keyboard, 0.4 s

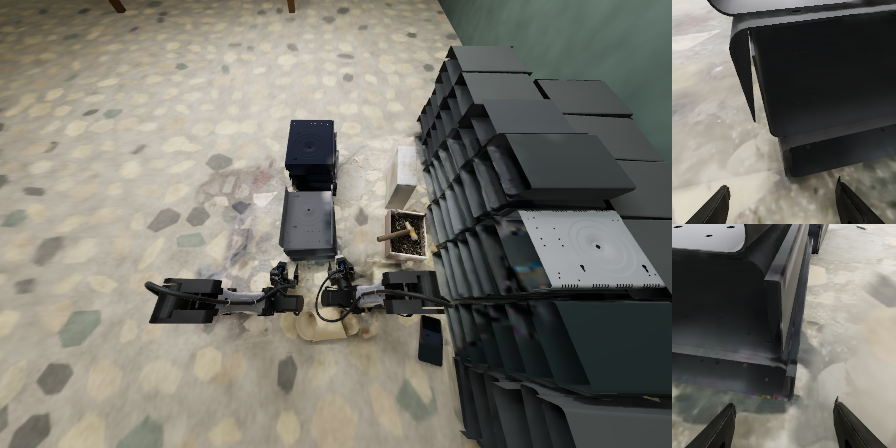R 13 815 180, -21 40 89, 97 1 22, 63. L -200 821 167, 10 40 91, 99 5 -13, 68. Camera 853, 1 91 41, 100 -1 0

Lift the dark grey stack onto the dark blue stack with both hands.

R> a2 f9 w25 i4 e5 L> a2 f7 w27 i3 q6 l1 x1
